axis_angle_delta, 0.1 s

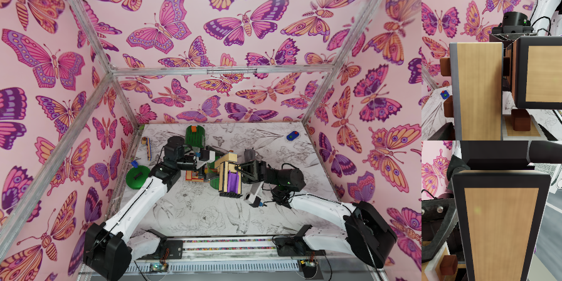R 185 -10 364, 0 92 39, -27 -38 89, 31. L 226 29 326, -4 -99 -10, -96 6 -27, 74. Camera -105 73 888, 62 0 -78, -2 -100 -1

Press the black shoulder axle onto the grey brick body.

right position: 3.0 -0.6 0.5; rotation: 0.29 0.51 -0.81 4.5; gripper: 0.0
left position: -2.5 -0.2 0.3; rotation: -0.19 -0.16 -0.97 6.7; gripper: 3.3
